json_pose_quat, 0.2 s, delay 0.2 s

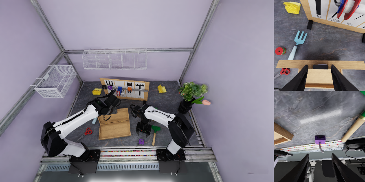R 117 -104 77, -41 12 -90, -27 -96 0, 54. L 288 134 164, 50 8 -86, 13 -99 -1, 56. Camera -120 -66 886, 63 0 -77, -1 -100 -1
{"right": {"position": [0.117, -0.104, 0.077], "rotation": [0.032, -0.967, 0.132, 0.217], "gripper": 0.054}, "left": {"position": [0.288, 0.134, 0.164], "rotation": [0.023, -0.963, -0.064, -0.261], "gripper": 0.056}}

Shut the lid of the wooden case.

{"left": {"position": [0.289, 0.132, 0.157], "rotation": [0.018, -0.964, -0.058, -0.257]}}
